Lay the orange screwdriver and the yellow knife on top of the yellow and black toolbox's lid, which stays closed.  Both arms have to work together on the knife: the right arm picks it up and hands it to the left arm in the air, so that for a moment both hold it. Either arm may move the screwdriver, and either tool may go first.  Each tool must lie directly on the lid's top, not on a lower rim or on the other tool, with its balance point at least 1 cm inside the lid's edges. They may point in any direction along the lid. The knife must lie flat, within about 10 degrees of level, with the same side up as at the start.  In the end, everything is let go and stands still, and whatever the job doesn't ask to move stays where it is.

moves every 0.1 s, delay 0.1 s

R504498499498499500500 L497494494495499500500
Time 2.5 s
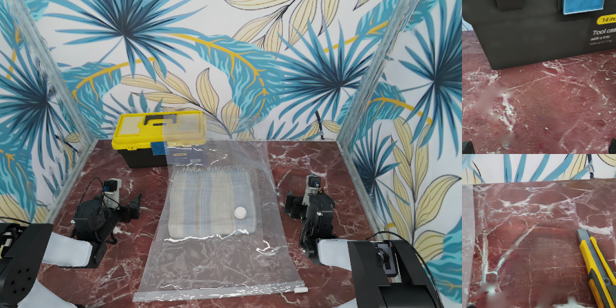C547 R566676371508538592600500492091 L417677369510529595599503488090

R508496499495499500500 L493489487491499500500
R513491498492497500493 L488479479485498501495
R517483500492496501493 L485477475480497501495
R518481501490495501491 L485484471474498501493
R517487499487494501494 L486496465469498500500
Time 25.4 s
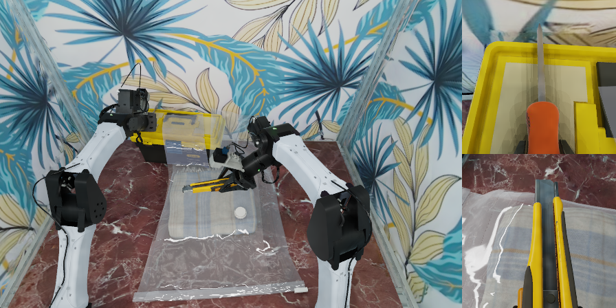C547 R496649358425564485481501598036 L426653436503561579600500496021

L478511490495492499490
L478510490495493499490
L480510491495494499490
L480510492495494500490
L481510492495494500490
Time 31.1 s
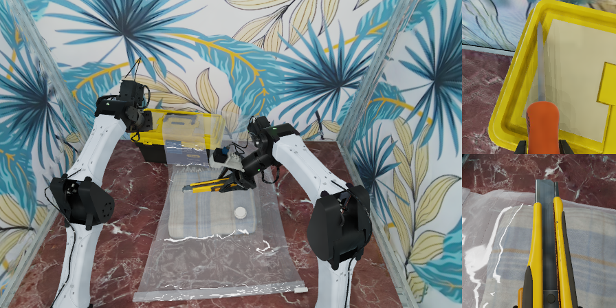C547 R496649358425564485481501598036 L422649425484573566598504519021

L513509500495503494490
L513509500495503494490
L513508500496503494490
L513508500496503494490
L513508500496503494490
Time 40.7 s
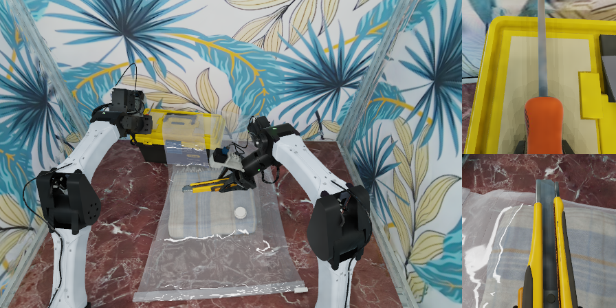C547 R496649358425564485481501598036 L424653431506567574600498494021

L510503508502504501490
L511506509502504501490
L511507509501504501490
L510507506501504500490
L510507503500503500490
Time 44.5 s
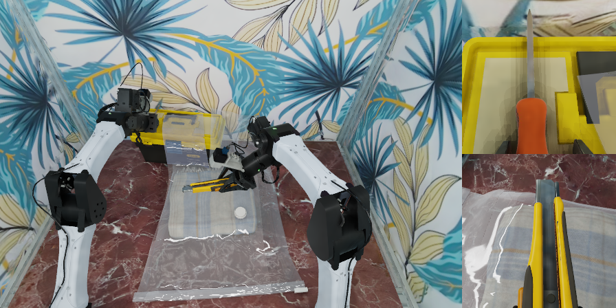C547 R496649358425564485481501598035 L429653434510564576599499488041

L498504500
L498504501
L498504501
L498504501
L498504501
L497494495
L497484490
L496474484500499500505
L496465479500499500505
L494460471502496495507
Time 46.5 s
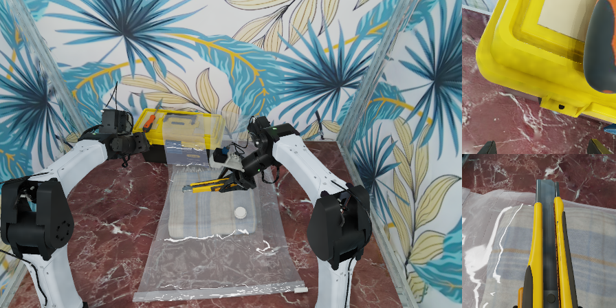C547 R496649358425564485481501598035 L421661410507571570596475516061

L502434508525498490500
L498440501526493484500
L495451498524490479500
L493461501522488477500
L494466506521488476507
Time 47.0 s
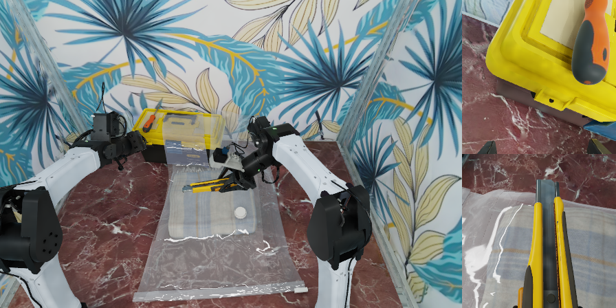C547 R496649358425564485481501598035 L420656407509563577590461521061

L496468507521487475508
L497465509522487474508
L497463511522488474500
L496462513522488474505
L496462514522488474500
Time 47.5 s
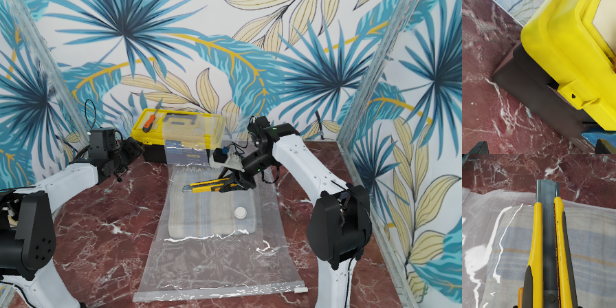C547 R496649358425564485481501598035 L418662404511556582570437534072

L496464515521489474506
L497466515521489474500
L497469516520489474506
L497475515519490474500
L498475515517493481500
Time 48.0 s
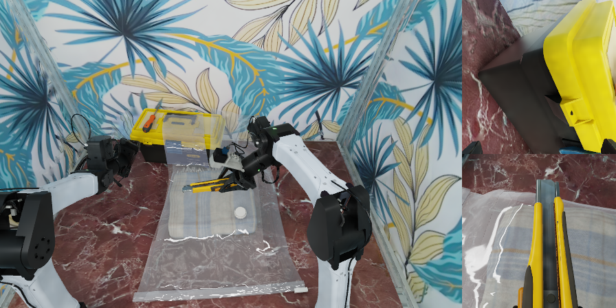C547 R496649358425564485481501598035 L416664405511546588541417538081

L498479514515494483500
L498480513514495484500
L498482512514495484500
L498482511513497488500
L498483510513497488506
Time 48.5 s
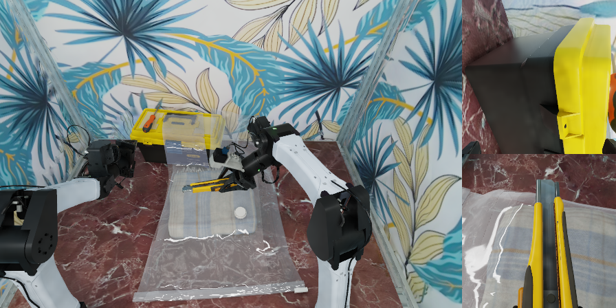C547 R496649358425564485481501598035 L415666406511539591519409537082

L498482510513497488506
L498483510513496487500
L499482510513498490500
L499479509512499494500
L499476508512500497500
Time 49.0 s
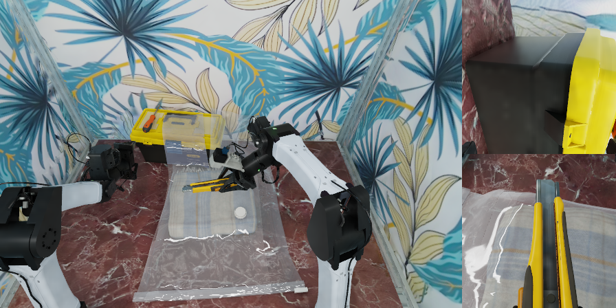C547 R496649358425564485481501598035 L415668407511536593504407536087

L499476508512500499500
L500477508511501500500
L500478507511501500500
L500480506510501501500
L500483505508500501500
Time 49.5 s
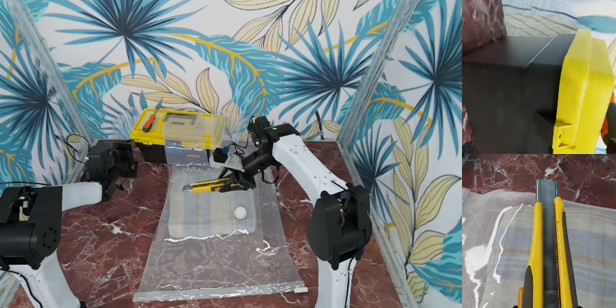C547 R496649358425564485481501598035 L415666408512532594502405532087

L500488504506500501500
L500493502504500501500
L500496501
hold
hold
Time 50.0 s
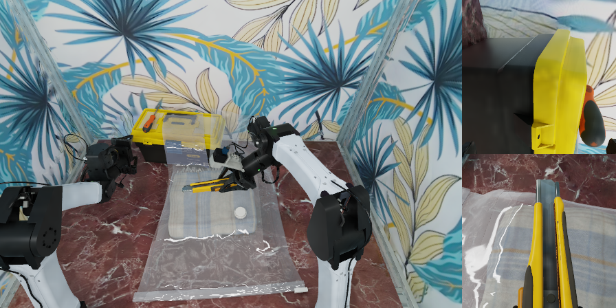C547 R496649358425564485481501598035 L415662409512525596502403525087

L500502500
L500502500
L500502500
hold
hold
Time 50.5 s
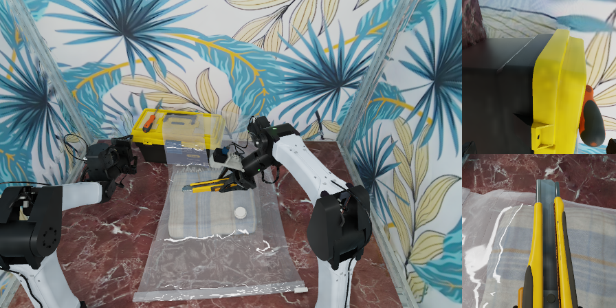C547 R496649358425564485481501598035 L415662409512525596502403525087

L499499508499500500494
L498496516498500500494
L498493523498500500490
L498489525499500500493
L498491516
L499496513
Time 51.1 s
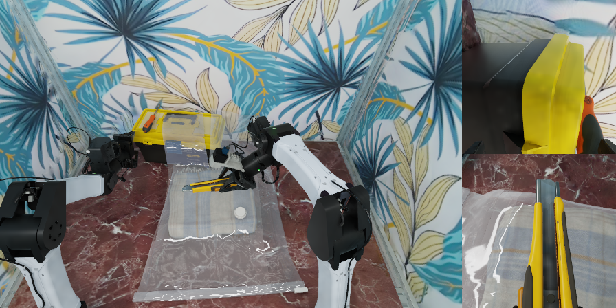C547 R496649358425564485481501598035 L414661415512526596503404526076

L499499513
L499498513
L500496512500500500493
L500496511500500500493
L501495511
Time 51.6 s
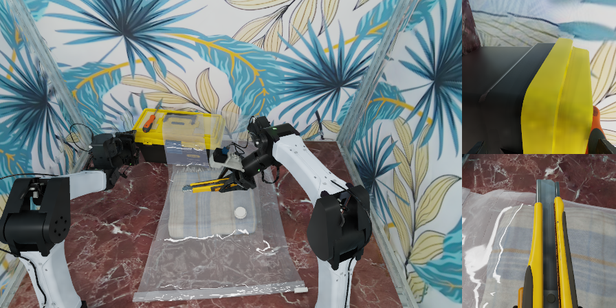C547 R496649358425564485481501598035 L414663419512528595503404528071

L501495511
L502496511
L502496512
L502495509
L502494506
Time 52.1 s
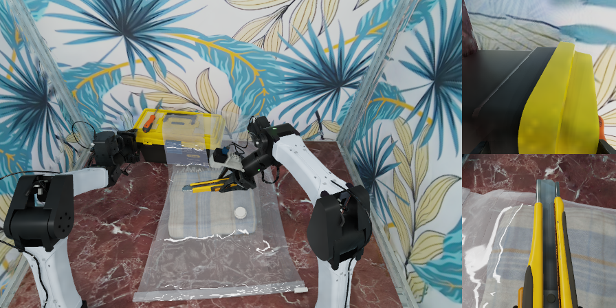C547 R496649358425564485481501598035 L414664422512528595503404528069

L502493504
L503493504
L503493504
L502494503
L500496502
